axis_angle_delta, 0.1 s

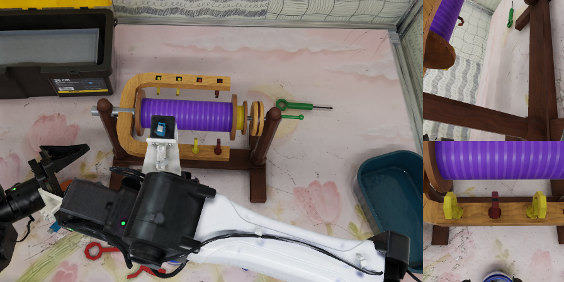R 212 30 253, 64 -4 -76, -5 -100 0, 27. L 276 185 131, 54 -82 -16, -46 -13 -88, 87. Camera -3 -11 843, 43 -4 -90, -1 -100 4

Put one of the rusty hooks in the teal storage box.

right gripper: 2.6
left position: -0.1 -2.1 6.0; rotation: 0.14 -0.92 -0.36 19.9; gripper: 8.8
